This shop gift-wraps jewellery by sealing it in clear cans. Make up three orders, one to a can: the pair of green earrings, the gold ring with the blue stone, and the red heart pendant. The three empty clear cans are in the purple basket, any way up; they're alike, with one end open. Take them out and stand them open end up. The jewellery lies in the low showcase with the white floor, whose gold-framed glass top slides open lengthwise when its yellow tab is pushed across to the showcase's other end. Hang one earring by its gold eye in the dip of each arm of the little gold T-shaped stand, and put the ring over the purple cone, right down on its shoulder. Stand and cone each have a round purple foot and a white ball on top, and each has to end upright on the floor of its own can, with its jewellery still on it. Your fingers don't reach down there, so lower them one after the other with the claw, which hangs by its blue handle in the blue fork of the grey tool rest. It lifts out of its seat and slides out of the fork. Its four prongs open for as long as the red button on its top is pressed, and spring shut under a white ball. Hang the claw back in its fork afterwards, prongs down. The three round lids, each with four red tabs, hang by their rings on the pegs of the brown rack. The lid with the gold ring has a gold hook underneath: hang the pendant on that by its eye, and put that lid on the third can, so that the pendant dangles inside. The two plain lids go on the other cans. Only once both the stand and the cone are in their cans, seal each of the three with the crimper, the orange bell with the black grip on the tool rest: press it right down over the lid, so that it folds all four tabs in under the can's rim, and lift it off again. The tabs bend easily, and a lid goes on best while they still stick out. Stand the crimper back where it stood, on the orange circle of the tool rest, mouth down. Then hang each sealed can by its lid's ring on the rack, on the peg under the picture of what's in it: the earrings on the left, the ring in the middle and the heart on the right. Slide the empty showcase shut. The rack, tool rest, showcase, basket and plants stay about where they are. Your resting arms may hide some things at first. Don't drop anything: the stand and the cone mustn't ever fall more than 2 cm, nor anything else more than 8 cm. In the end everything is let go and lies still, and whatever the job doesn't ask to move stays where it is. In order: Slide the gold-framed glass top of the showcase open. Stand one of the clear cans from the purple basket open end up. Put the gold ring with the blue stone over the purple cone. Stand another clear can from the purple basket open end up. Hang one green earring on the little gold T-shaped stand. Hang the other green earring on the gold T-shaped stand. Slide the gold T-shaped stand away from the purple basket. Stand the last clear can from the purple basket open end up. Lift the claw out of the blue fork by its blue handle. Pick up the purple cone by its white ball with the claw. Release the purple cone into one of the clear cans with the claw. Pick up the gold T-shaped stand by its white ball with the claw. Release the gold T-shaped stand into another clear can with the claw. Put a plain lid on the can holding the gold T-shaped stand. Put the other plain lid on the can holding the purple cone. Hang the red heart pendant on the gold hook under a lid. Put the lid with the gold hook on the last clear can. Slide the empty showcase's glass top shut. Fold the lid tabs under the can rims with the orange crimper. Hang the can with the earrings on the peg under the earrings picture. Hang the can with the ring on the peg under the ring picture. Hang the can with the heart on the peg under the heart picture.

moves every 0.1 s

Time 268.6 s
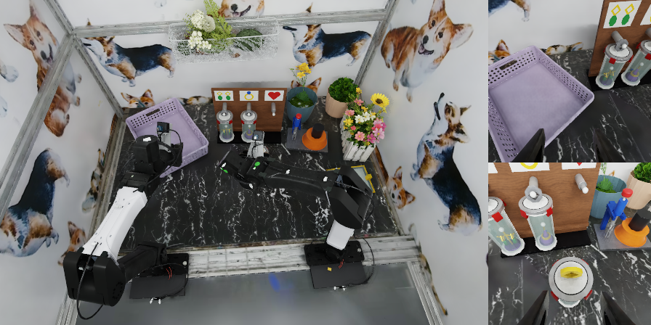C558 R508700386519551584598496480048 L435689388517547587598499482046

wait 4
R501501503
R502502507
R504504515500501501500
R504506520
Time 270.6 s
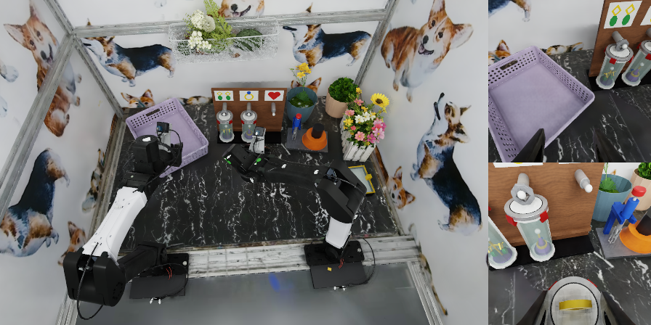C558 R509706396521549585597497478048 L434689388516547587598499482046

R501510501497498500500
R501508501
R499504500
R499502500
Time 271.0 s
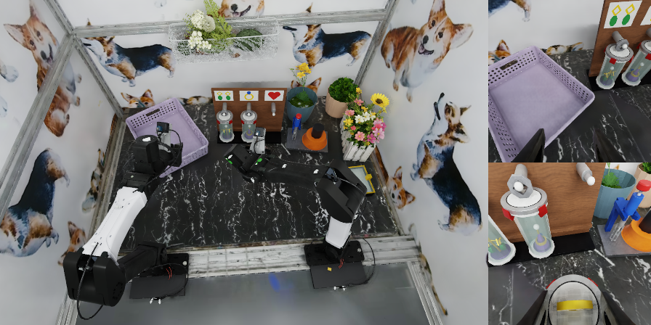C558 R510708396520551584598497479048 L434689388516547587598499482046

hold
hold
hold
hold
hold
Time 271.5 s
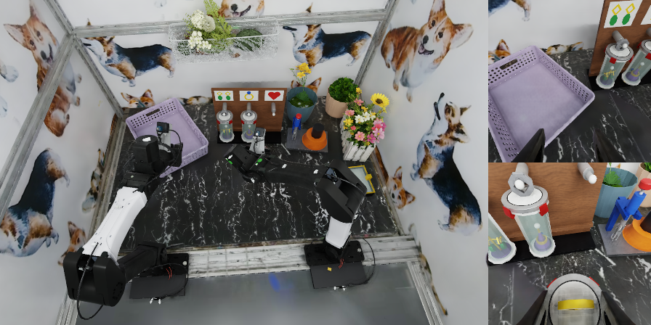C558 R509709396519551584598496480048 L434689388516547586598499482046

R501500500500500500470
R501500500500500500470
R500499500500500500484
R500499500500500500488
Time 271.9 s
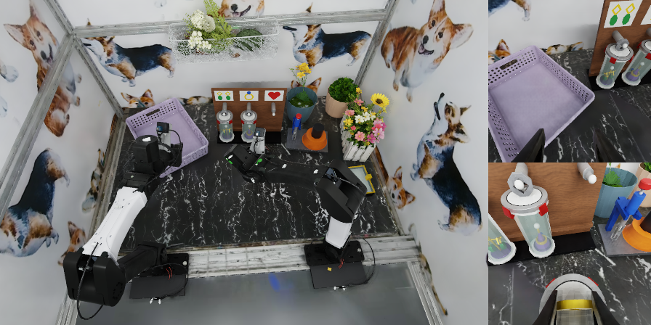C558 R510709396519551584598497480030 L434689388516547586598499482046

R500499500500500500488
R500499500500500500488
R500497500
R500494500
R500485500
R500475500
R500470500
R500465501
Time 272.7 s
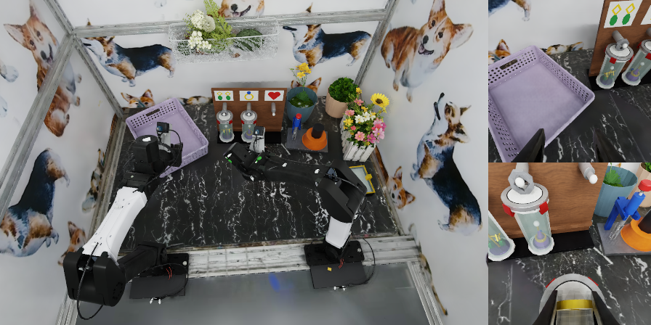C558 R510708395520554582598493481030 L434689388516547586598499482046

R500468502504501503490
R500471502505502503490
R501473502506502504490
R500473503506502504490
